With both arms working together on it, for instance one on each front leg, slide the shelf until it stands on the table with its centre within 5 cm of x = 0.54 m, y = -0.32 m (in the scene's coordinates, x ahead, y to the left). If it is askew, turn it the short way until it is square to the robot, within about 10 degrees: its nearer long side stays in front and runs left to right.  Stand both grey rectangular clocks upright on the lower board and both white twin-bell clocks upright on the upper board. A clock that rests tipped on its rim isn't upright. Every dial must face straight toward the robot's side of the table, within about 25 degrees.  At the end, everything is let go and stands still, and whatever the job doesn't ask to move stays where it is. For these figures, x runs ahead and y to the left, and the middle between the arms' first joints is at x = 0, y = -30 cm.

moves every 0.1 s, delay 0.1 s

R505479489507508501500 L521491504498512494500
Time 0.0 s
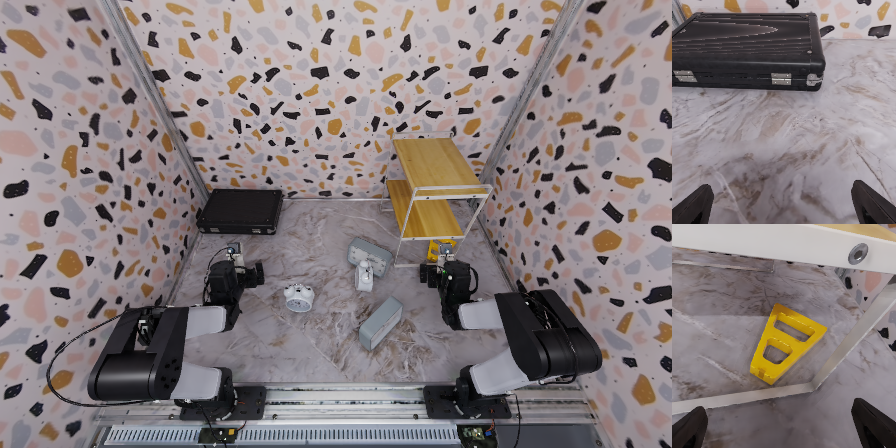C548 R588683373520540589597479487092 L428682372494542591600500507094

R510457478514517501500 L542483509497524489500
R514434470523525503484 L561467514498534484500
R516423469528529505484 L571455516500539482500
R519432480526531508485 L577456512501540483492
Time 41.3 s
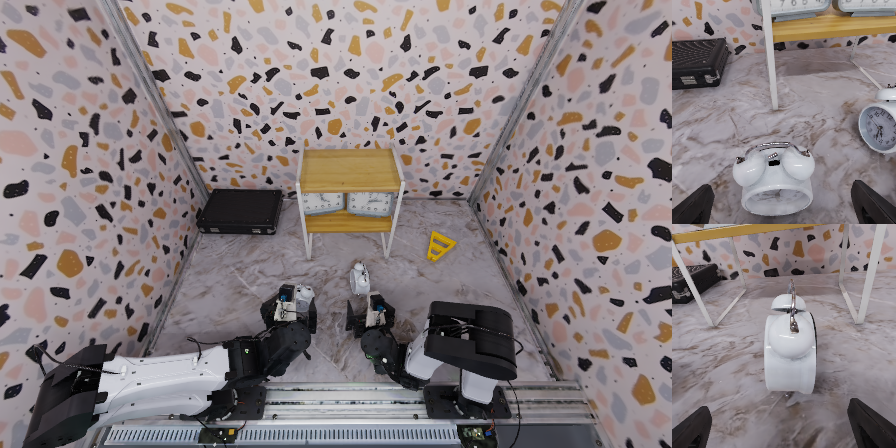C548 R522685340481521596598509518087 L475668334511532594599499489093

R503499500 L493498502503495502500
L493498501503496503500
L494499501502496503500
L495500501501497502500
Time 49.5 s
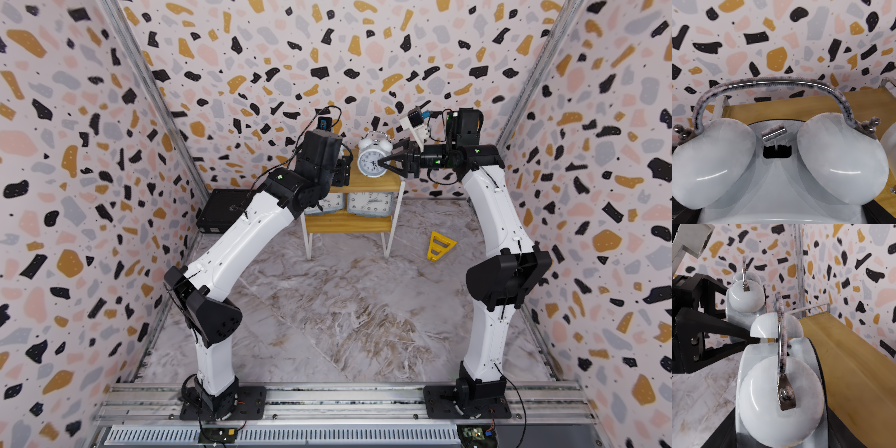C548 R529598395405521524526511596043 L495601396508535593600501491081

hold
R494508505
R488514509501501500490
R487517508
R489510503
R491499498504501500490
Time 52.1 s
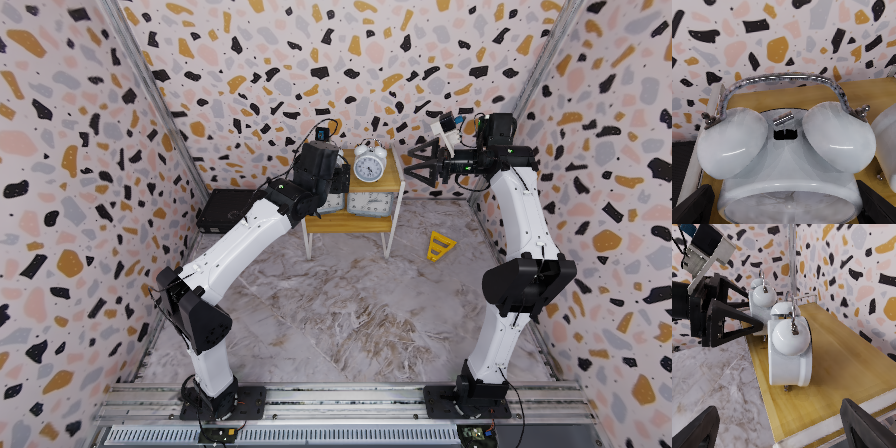C548 R545597390406521527529508595077 L494604393510534594599500490093

R501514508496498502500 L494494469498497501500
R501508506 L493498465497496502500
R501505505 L492497460497496502500
R501504505 L494496471498498502500
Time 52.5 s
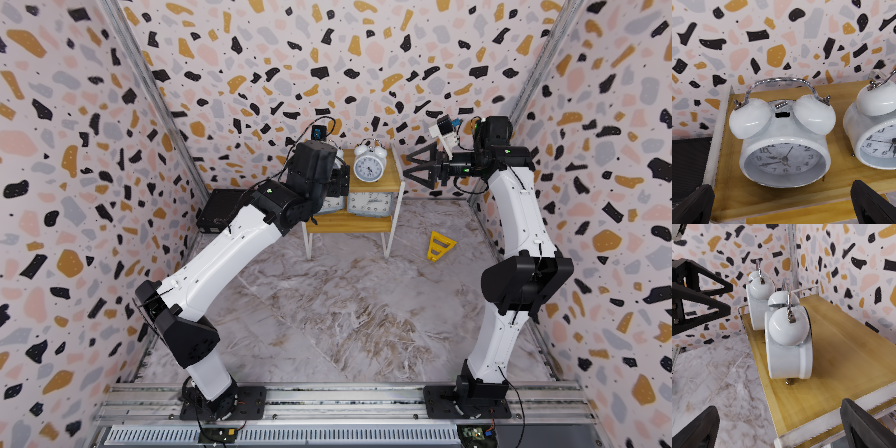C548 R545600391406522526529512595077 L494599383510534594599500489093

R501503505 L496494483
R501503504 L498500495
R501503504 L499504499
R501503504 L500508501
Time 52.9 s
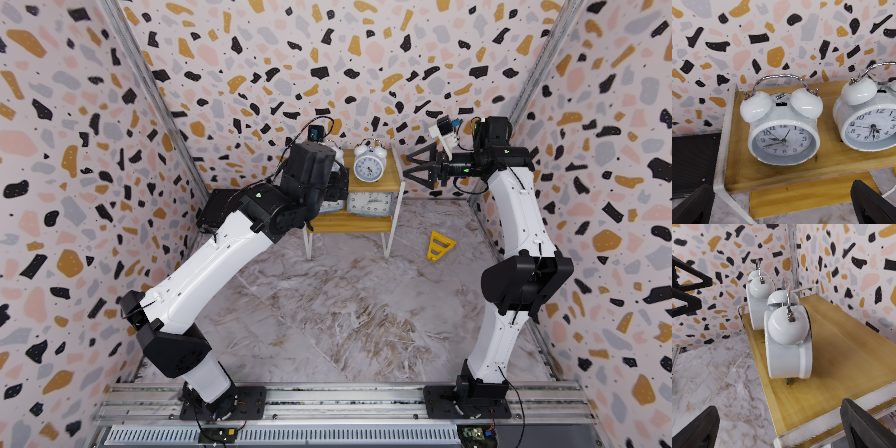C548 R545600391406521526529512595077 L493596378510533594599500489093

R501504505 L501509502
R501504504 L501508502
R501502502 L501508502
L502507502
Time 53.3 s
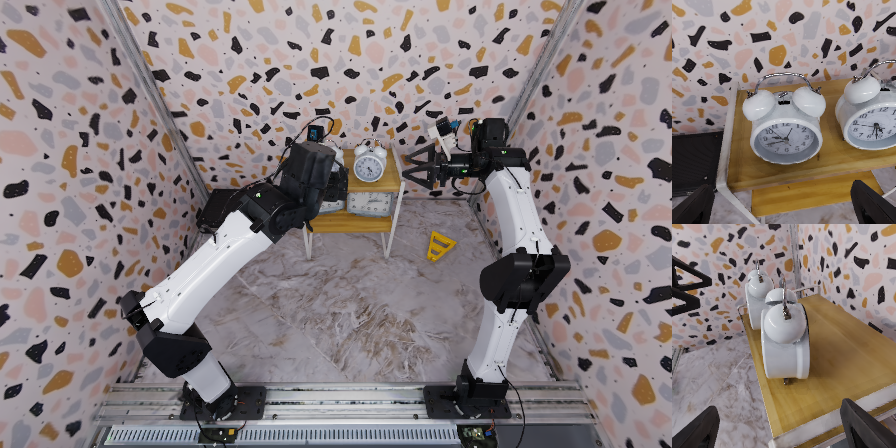C548 R545602392405520524527513595077 L492596378509534594599500490093

R501498499 L502505501
R500498499 L502503501
R500498499
R500498499
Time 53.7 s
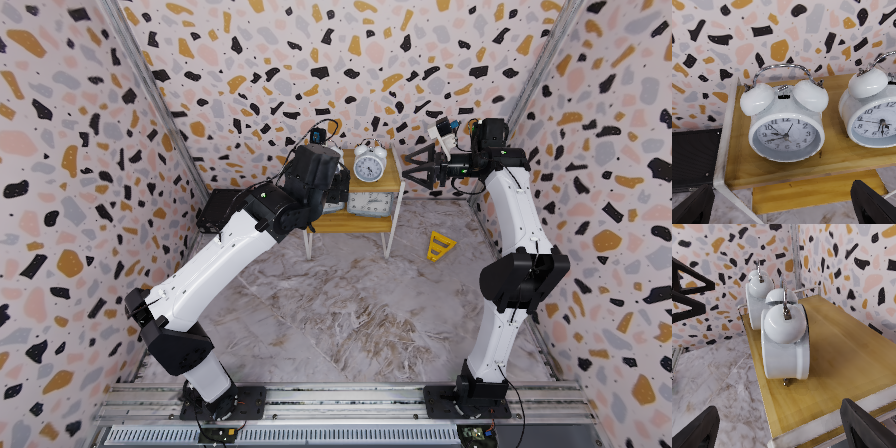C548 R545602392405520524527512596077 L492598379508535593600502491093

hold
hold
hold
hold
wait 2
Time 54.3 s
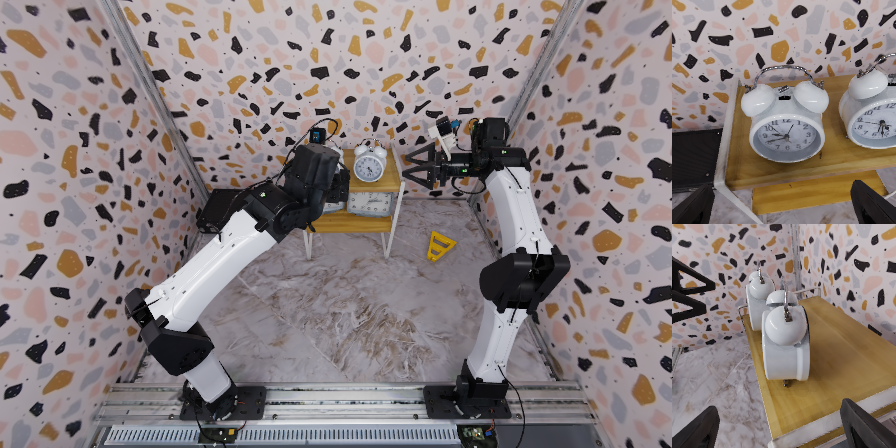C548 R545601392405520524527511596077 L492598379507535593600501491093

hold
hold
hold
hold
hold
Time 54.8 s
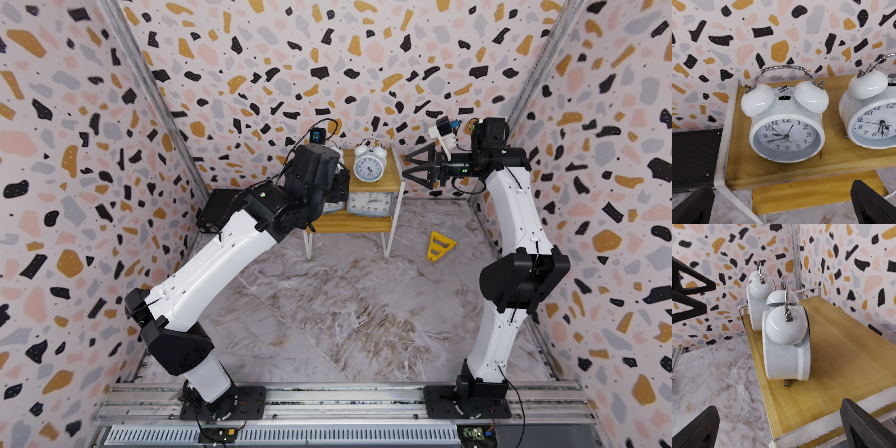C548 R545601392405520524527512596077 L492598379507535593600501491093

hold
hold
hold
hold
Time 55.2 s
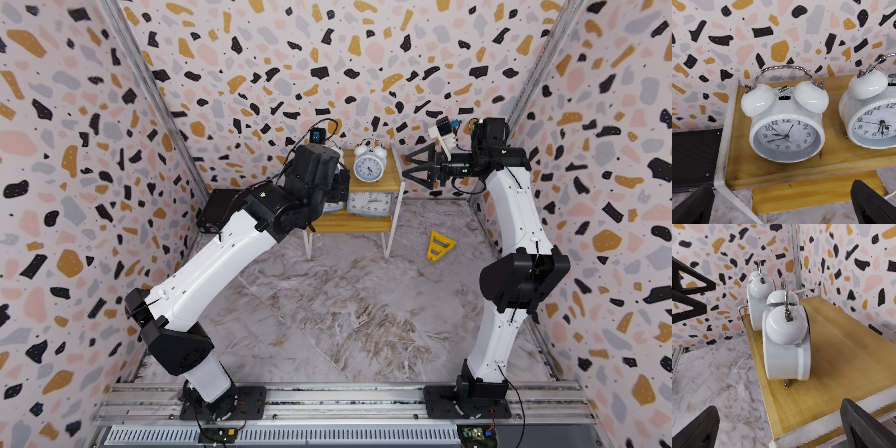C548 R545601392405520524527512596077 L492598379507535593600501491093

hold
hold
hold
hold
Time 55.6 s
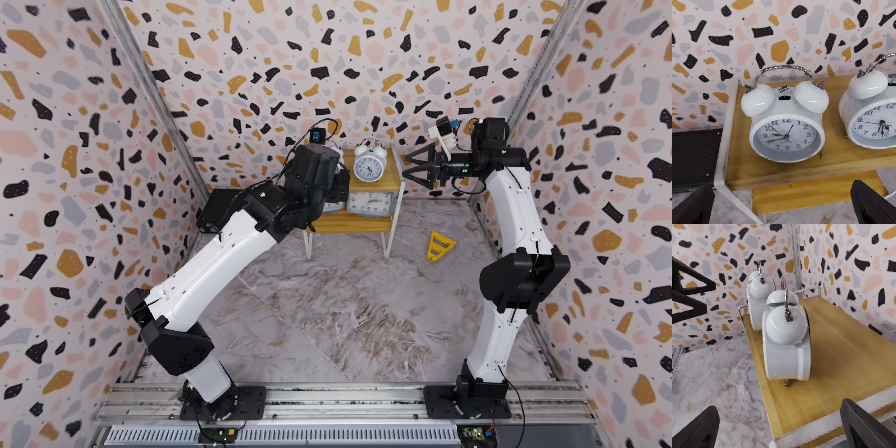C548 R545601392405520524527512596077 L492598379507535593600501491093

done
